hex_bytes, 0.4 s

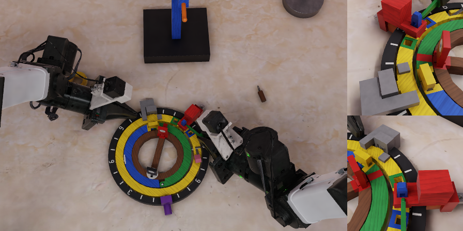R 66 804 284, -63 50 60, 68 -1 73, 10. L -92 816 345, 87 49 -8, -10 1 -100, 0. Camera 845, 0 92 39, 100 0 0

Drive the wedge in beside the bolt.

8067FE808800800800FFF7F87F67F28178017EEFFF
